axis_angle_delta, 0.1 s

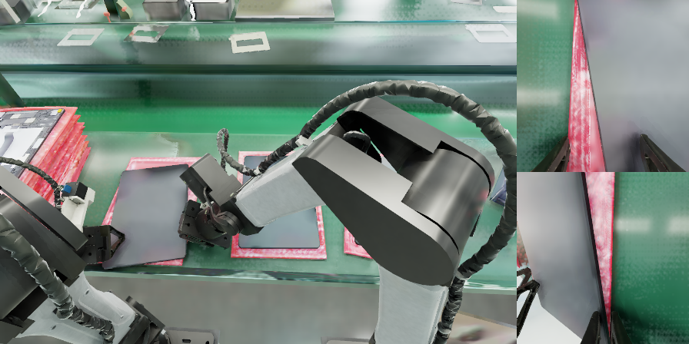R 212 171 17, 13 62 -78, 1 -78 -62, 12. L 194 342 20, 59 -13 -80, 2 -98 18, 66. Camera -79 -8 573, 64 7 -76, 6 -100 -3

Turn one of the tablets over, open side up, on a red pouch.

right position: 0.1 0.1 0.4; rotation: 0.86 -0.51 0.06 0.8; gripper: 1.1
left gripper: 6.5
